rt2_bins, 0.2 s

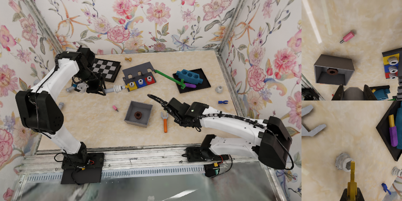R 192 -207 103, 59 -14 -80, 65 -51 57, 10. L 303 195 168, 2 -30 -95, 100 -2 2, 27. Camera -183 -39 834, 53 0 -85, -5 -100 -3

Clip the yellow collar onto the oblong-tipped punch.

0 128 172 133 134 114 122 255 128 128 128 127 127 128 255
